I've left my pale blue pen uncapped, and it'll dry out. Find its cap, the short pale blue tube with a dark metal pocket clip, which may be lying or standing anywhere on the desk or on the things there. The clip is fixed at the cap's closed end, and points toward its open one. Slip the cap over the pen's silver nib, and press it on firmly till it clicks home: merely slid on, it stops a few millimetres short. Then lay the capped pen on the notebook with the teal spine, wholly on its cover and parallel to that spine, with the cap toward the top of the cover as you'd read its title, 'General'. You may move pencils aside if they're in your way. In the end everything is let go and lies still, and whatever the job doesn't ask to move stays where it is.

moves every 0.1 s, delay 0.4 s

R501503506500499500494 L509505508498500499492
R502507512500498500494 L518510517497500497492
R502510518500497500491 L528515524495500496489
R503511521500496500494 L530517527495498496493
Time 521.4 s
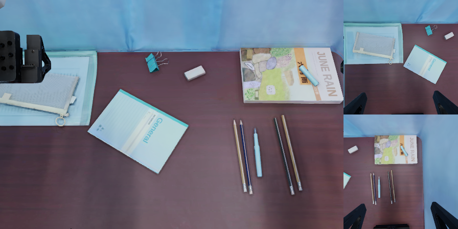C565 R573599314503588547600499497094 L435601319503589546600497498095

R503509520501495500500 L527513523496497497500
R502509521502495500494 L527511521497496497492
R501509521502494500494 L529511520498495497492
R500510523502494501500 L533511521498496497500
R499508519502494501500 L524507516499496498500
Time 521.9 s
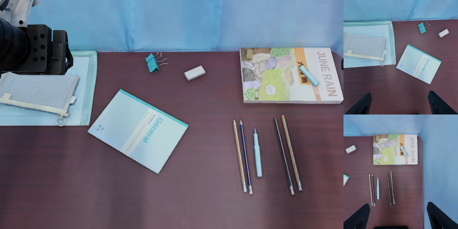C565 R574602318502590544600499498083 L445607325508592539600494494081

R500509519502494501494 L524508515499495499492
R500510520503494501494 L527508514499495499492
R501513524503493501500 L534511515498496499500
R500511520502494502500 L527508512498496499500
R500511521502494502494 L526509511498496499493
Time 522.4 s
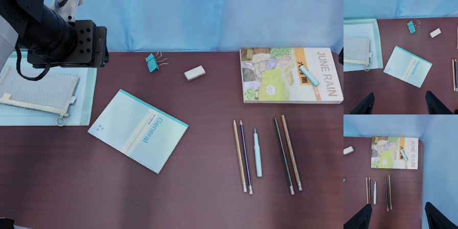C565 R575607324500590544600498503075 L459614331510594533599491494070

R500512521503494501494 L528509509499495500493
R500514523503493501500 L534512509499496500500
R499512519502494501500 L528510507499497500500
R499512520502494502494 L527511506499496500492
R500513520503494502494 L528511505499495500492
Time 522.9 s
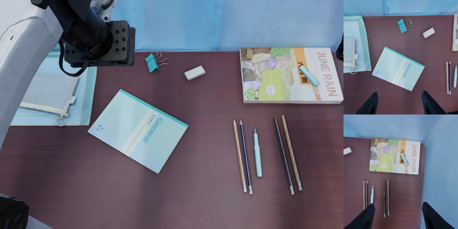C565 R577611330498590544600498507068 L470619334511595529599490494061

R500517522503493502500 L534514504499496501500
R500514518502494501500 L529511503499497501500
R499514518502493501495 L527511502499496501493
R499514519503493502495 L528511501499495501493
R500517521503493502500 L534514500499495501500
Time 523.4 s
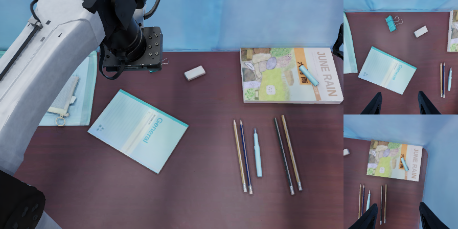C565 R578617336496590544599499512061 L483625334510596526599491495052

R499515517502494502500 L528512499499497501500
R499516517502494502494 L527513497499496502492
R499516517503493502494 L527513495500496502492
R499520519502493502500 L532516494500496502500
R499517515502494502500 L526513495500497502500
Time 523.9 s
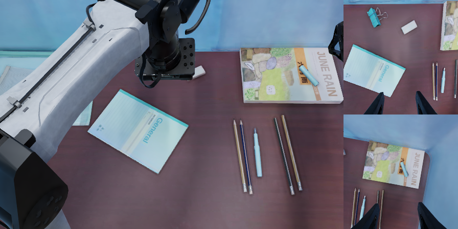C565 R579623342493590543598499518057 L497632332509597523599492494046

R499517515502494502494 L526514494500496502492
R499517515503493502494 L526514493500496502492
R500520518503493502500 L531516490500496503500
R499518514502494502500 L525513492500497502500
R498518514502494502494 L524515490500496503493
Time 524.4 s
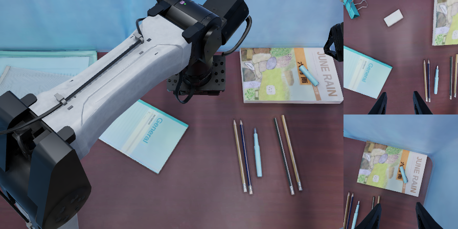C565 R580630347491590543597499523050 L509638328508597521600493494037

R498518514503493502494 L524515488501496503493
R499522516503493502500 L528518486501496503500
R498519512502494502500 L523515488501497503500
R498519512502494502500 L522515486501496503500
R498518512503493502500 L522515486502496503500
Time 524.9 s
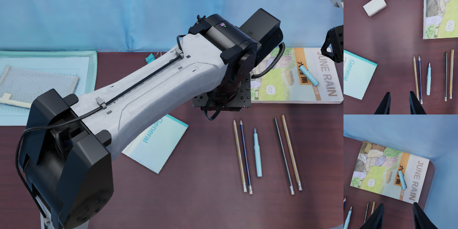C565 R581637352488589543596499528040 L521645322506598520600495495025

R498522513503493503500 L525518483502496503500
R498519510502494503500 L520515486501497503500
R498519510502494503500 L519516484501497503500
R498516510502494502500 L517515485502496503500
R497517509502494502500 L517515485502496503500
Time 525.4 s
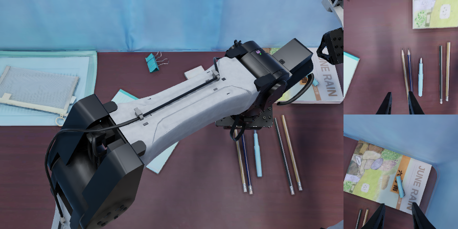C565 R582644355486589543595499532040 L531651315504598520600497494025

R497517507502495502500 L516515485502496503500
R497514506502495503500 L513512487502497503500
R497512505502495503500 L508509491502496503500
R497510505502496503500 L506507494502497502500
R496510504501496503500 L504507495502497503500
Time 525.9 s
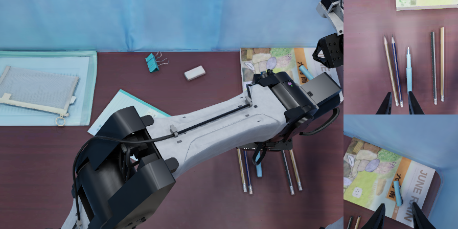C565 R582651358484589543593499536040 L540658307503598521600498494025

R496509503501496503500 L503507496502497503500
R496509503501496503500 L502508495502498504500
R496509503501497503500 L502507495501498503500
R496509503501497503500 L502507496501498503500
R496509502500497503500 L501506497501498503500
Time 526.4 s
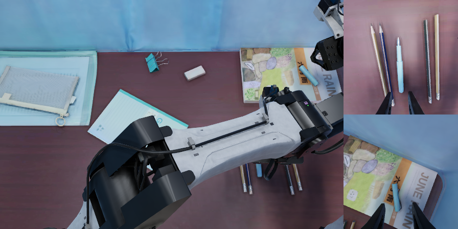C565 R583654359483588544592499539040 L544661302503598522600498494025

R496507501500497503500 L499505499501498503500
R496506501500497502500 L498503500501498503500
R496504501500498502500 L498502501502498503500
R497504501500498502500 L497502501501498503500
R497503501500498502500 L497502501501498503500
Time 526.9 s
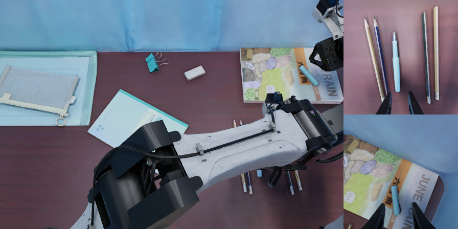C565 R583656360482588544592499540040 L546663300503598522600499495025

R497502500 L497502500501499503500
L496502499500499503500
L496502499
L497501499
L498500500
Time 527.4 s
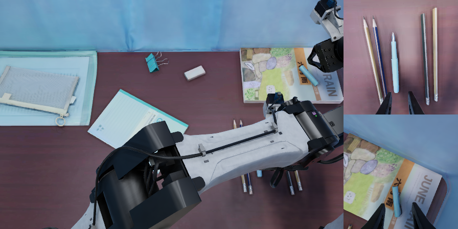C565 R582657360480588543591500542040 L546663300502597523600499496025

hold
hold
hold
hold
R500510497 L500510499
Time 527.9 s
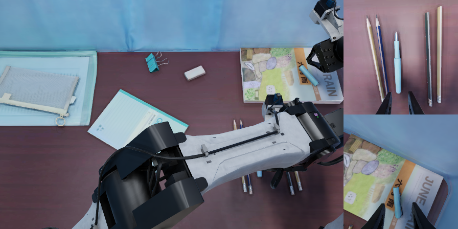C565 R582657360479588543591501542040 L545663300500597523600501497025

R499521494 L500519497500498500500
R498528494 L500526498
R499528498 L499531498
R501524504 L500529499
R501523506 L502525501
R501519506 L503520502
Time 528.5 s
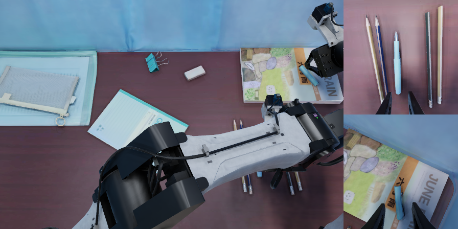C565 R581662358479588542591502542040 L545665300499597523600501497025

R501516505 L503517502
R501510504 L501513501
R501506503 L500509500
R500505502 L499507500
R500505500 L498506500
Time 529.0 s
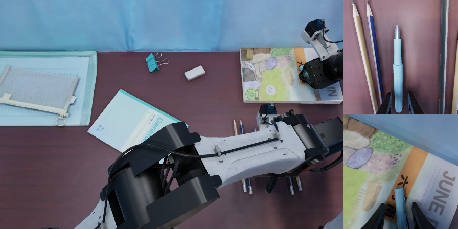C565 R581671358479588542591502542040 L545674300498597523600502498025

R500505499499500500460 L497506499500500500475
R499505498499500500460 L497506499500500501475
R500505498499500499483 L498505498500500501490
R502505498499500499488 L498505498500500500491
R502505498499500499488 L498505499500500500491
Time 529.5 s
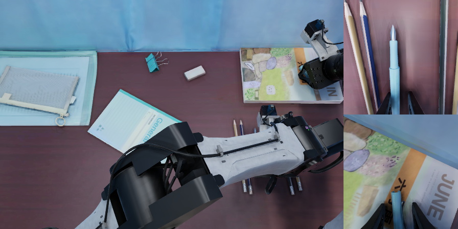C565 R581672359479587544591501542028 L546675300500597523600501498018

R502505498499500499488 L497505498
R501499498 L498500498
R501494498 L498495497
R501484498 L498485497
R502475498 L498476497
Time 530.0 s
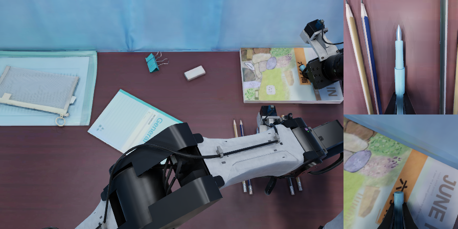C565 R581672359478587545591501542012 L545675300499597525600501498010

R501475498 L498476497
R501476500 L501477499
R501476503 L503479500
R502475505503500499490 L504480500
R501475505503500499490 L506480500500500497491
R501475505504500499490 L506480500500500496491
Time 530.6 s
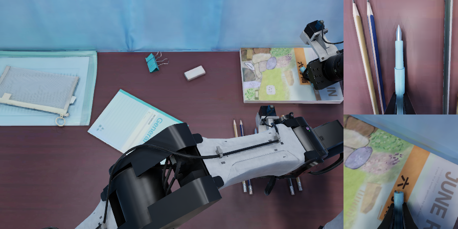C565 R581672357478588542591503542012 L544674300497597524600504498010

R501477506504500499490 L506482500500500496491
R501481505504500499490 L502488499
R501488504 L502491499
R500497501 L502495500
L501498500
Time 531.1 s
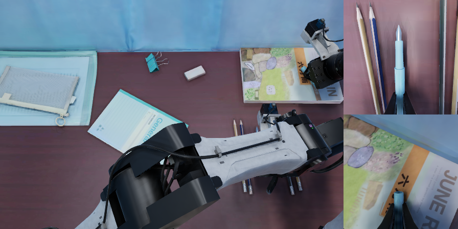C565 R581670357478589541591503542012 L545672300497597524600503498010

R500502500
R500502500
hold
hold
hold
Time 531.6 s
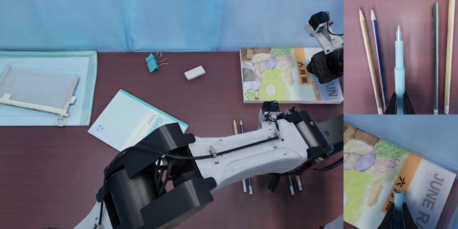C565 R581665358479588544591501542012 L545669299499597523600501498010

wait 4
R494493498499497500490 L487493499501501502491
R488484497499494500490 L475485498501501503491
R481482495498489500490 L462484495503503508491
R474481493498486499490 L456486495505505512491
R472484491498485500490 L457494494506506515491
R467488488498483500490 L454501492507509520491
R464490486498481501490 L452503491508511523491
R470490488499484501490 L462502492507510520491
R468489487499482502490 L461499493508511521491
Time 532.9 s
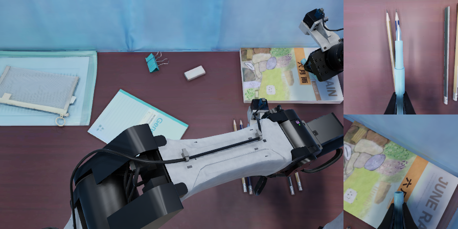C565 R577663358477589539587501550012 L536663298496597525600504497010

R466489485499480502490 L458496494509512522491
R461488482499477502490 L450494493510514526491
R457488479498475503490 L448491494511515527491
R457488477498474503490 L450489496511516528491
R459487476498475503490 L450487498511516528491
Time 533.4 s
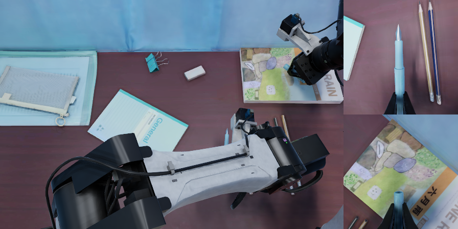C565 R567662354471591530575502566012 L521663294481592534597524490010

R460488474498475504490 L452485499511517528491
R461487472498475504490 L453483500511517528491
R463486471498475505490 L456481502511518528491
R463485470498475505490 L459480503511518528491
R464484469497475506490 L461479503511518529491
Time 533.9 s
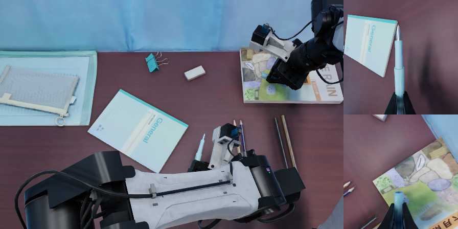C565 R550661347462591515549506587012 L502660291463579550583552479010

R465484468497475506490 L463478503511519529491
R466484466497475506490 L466476504511519529491
R467484463496475507490 L468475505511520529491
R469483462496475507490 L471474506511520529491
R470482462496475507490 L473475505511520529491
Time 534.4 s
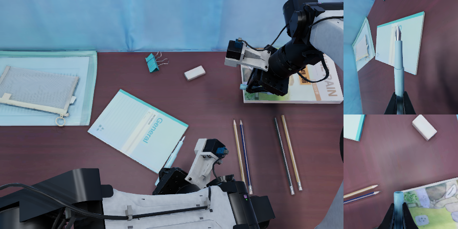C565 R538659340458591503523508597012 L489655290457563564564572473010

R471481461496476508490 L477475505510521529491
R472481459495476508490 L480475505510521529491
R473480459495477508490 L484475506510521528491
R474480459494478508490 L488477506510521527491
R482482468495484507490 L493482505507516522491
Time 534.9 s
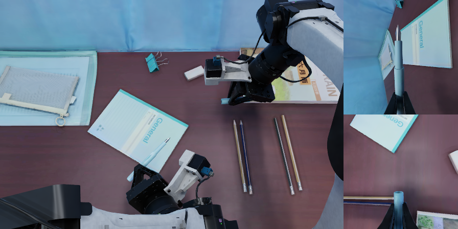C565 R527656330456589487492510599012 L477649291458543580538588472010

R483483471495488506490 L502485506506514520491
R485484474495491505490 L508488508505512518491
R483485474495492504490 L508490508505511518491
R485486477495493504490 L507493507504510516491
R488487480496496504490 L509496507503508512491
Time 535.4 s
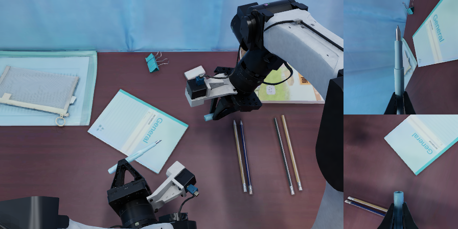C565 R517653319456586473465511593012 L471643292468526591513596477010

R490488483496498503490 L510497507503506510491
R491489484496499503490 L510497507503504508491
R490491484495500502490 L511498507503503508491
R491492484495500502490 L512498507502503507491
R491493484495501501490 L514498508502503507491
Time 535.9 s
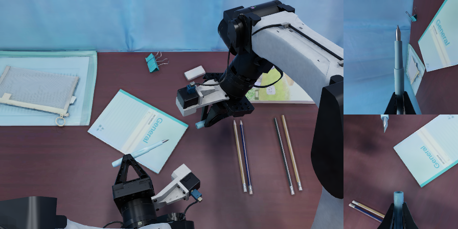C565 R512651315456584469457511589012 L474641294474520594500598480010

R493493486495501501490 L512498506502503506491
R495494487495502501490 L510498505502503506491
R497495489495502501490 L507498503502503506491
R498495489495502501490 L506498503502502506491
R498495489495502502490 L505498503502502506491
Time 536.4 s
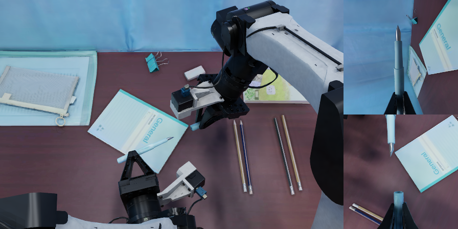C565 R509649313456584468454510588012 L476641296475519595498598480010

R498495489495502502490 L505498503502502505491
R498496490495501501490 L503498502502502505491
R499498492496501500490 L502499501502501503491
R500499494496500500490
R501500496
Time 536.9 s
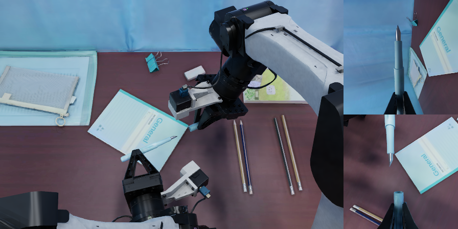C565 R508649312456584468455510589012 L478641296475518595497598481010

R501500497 L499498500
hold
hold
hold
hold
